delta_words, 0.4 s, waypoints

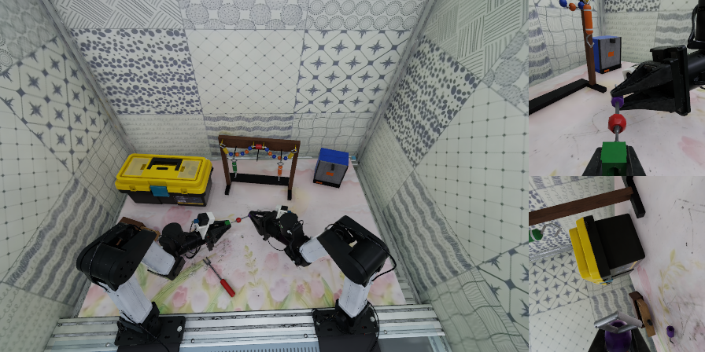R -29 757 436, -76 20 62, 1 96 -29, 16. L -126 746 390, 86 5 51, 51 -1 -86, 16. Camera 876, 1 77 64, 100 -2 0

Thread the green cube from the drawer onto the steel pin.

R right 0 tipaway 0 close 15 L left 5 near 2 tipaway 0 close 14
